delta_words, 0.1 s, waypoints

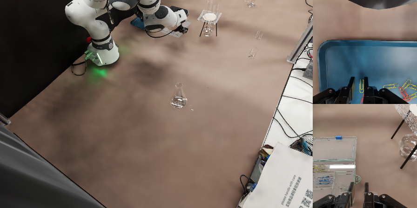R 113 851 1166, 37 76 54, 83 0 -56, 20. L -162 868 1366, 1 100 0, 60 -1 80, 20. Camera 900, -6 82 56, 100 7 0

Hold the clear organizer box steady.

R tipnear 1 L left 1 up 3 away 4 tipaway 0 open 1
